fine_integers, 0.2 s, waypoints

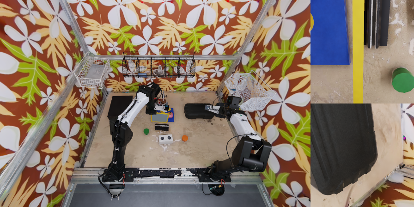R 408 -384 173, 70 0 -72, 70 -18 69, 40. L 355 81 193, 8 -14 -99, -99 9 -9, 5. Camera -125 60 896, 63 1 -78, 0 -100 -1
40752,-38375,17266,19483,16199,7873,3981,35491,8102,19302,20815,-22977,2441,494

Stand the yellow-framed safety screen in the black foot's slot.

40751,-38353,17290,19479,16190,7865,4034,34887,6663,18910,20319,-22319,2259,0
